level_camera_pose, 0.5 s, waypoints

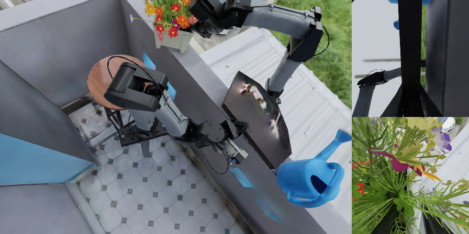R 151 524 598, -23 68 70, 90 41 -11, 43. L 335 574 184, 95 7 31, -6 100 -4, 26. Camera 769, 14 93 34, 99 -15 0
R538631400477568570590541489043 L584644296595507531494600496026

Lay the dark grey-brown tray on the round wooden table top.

R538631400477568570590541489044 L576619309587532536480592466000
